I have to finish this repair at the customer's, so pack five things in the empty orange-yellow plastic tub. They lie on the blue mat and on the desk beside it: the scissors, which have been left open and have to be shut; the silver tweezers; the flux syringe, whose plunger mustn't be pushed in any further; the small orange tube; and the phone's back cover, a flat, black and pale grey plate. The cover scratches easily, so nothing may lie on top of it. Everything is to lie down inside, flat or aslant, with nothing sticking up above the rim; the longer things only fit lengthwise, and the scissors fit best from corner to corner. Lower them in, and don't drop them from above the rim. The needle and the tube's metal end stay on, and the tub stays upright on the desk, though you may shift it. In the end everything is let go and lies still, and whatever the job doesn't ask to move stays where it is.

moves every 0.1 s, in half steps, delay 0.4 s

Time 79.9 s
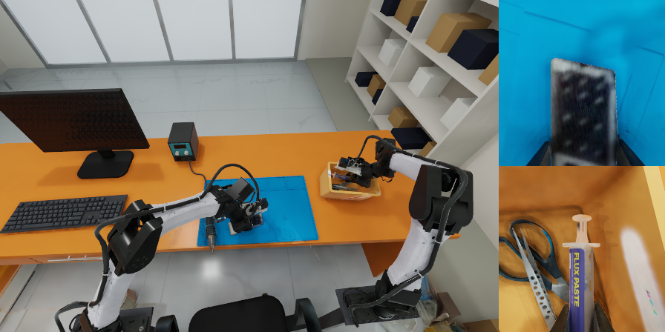C549 R600689394462585537534475591018 L494699346533593512535500406049

R489538495490500503490
R491532493490502503490
R494516497494502501490
R498504500
R500502500
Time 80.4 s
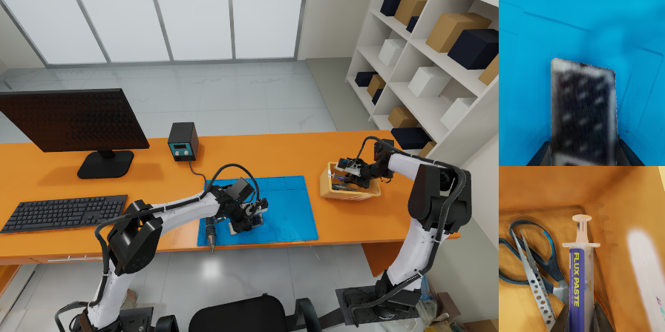C549 R599693393462585535534478591018 L494699346533593512535500406049

hold
R500500500500500500514 L500500500500498500519
R500500500500500500512 L500500500500498500519
R500500500500500500510 L500500500500498500517
hold
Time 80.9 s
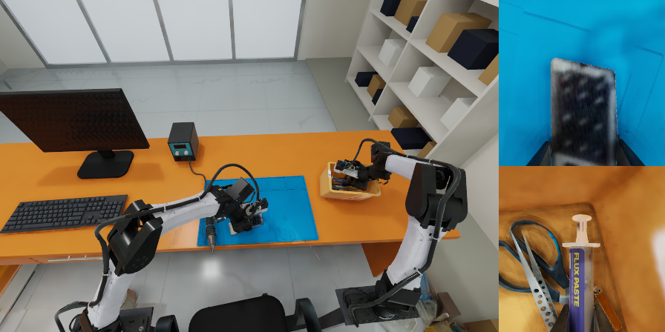C549 R599695393462586533535480592018 L494699346533593512535500406049

hold
hold
R503460510506500501500 L503468506502500496500
R505422523512500499500 L506438513507500493500
R509372527514500500500 L479412507507488493500
